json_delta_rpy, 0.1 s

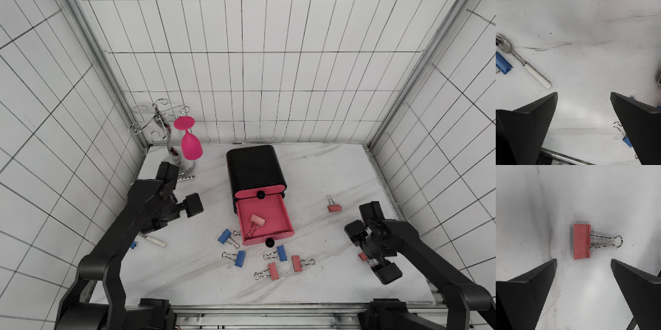R 190 -335 45, 8 -19 -98, -93 -37 0, 67. L 279 292 136, 19 4 -98, 39 -92 4, 67. Camera -41 58 802, 64 0 -77, 0 -100 0

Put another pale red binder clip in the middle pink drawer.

{"right": {"position": {"x": 0.2, "y": 0.0, "z": -3.3}, "grip": 0.52}, "left": {"grip": 0.79}}
